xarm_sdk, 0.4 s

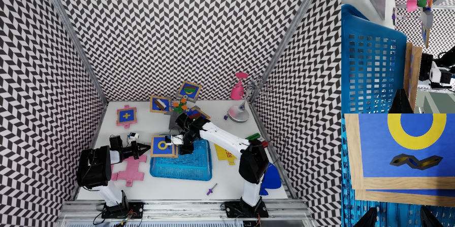R 276 5 121, -1 30 -96, 100 1 -1, 60. L 293 191 101, 25 -97 -7, 6 -5 100, 0. Camera -107 58 905, 63 1 -78, -1 -100 -1
right.set_servo_cartesian([276.0, 4.8, 120.9, -179.5, -17.2, 90.2])
right.set_gripper_position(540)
left.set_servo_cartesian([292.8, 191.3, 101.5, 93.9, 2.7, 14.7])
left.set_gripper_position(0)

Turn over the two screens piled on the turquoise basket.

right.set_servo_cartesian([274.0, 6.0, 120.9, -179.5, -17.1, 89.8])
left.set_servo_cartesian([293.1, 191.0, 115.3, 92.3, 0.8, 13.3])
